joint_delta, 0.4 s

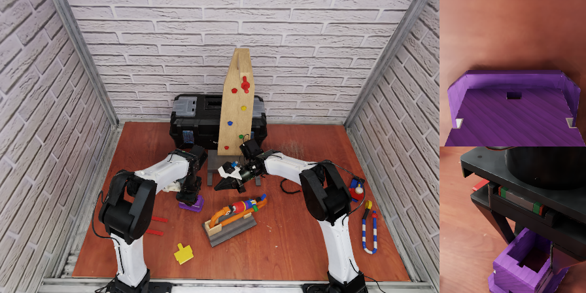R joints 30 129 91 -31 -68 -69, 330 64 93, -34 88 -34, 93 37 3, 0. L joints -24 109 75 -57 -1 -101, 313 167 38, 0 1 -100, 97 -23 0, 42. Camera -116 65 887, 63 -1 -78, 1 -100 1

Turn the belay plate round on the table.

L501477530446500544458
